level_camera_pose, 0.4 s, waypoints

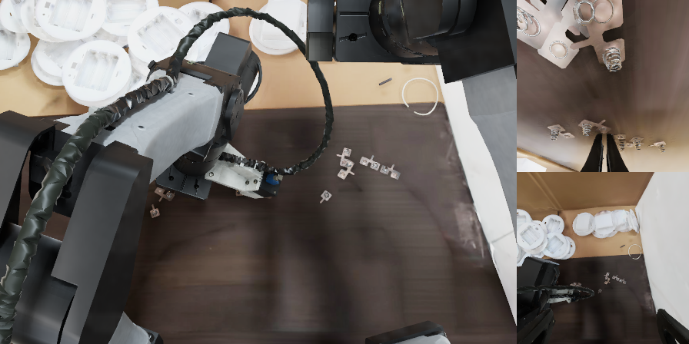R 102 389 272, 2 86 51, 100 -1 -2, 93. L -105 697 254, -26 96 6, -25 -1 -97, 6. Camera 712, -1 94 34, 100 1 0
R525597318502586551600499498093 L474674313474596506475499403006

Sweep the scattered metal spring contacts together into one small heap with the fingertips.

L491674312475597499499499400006
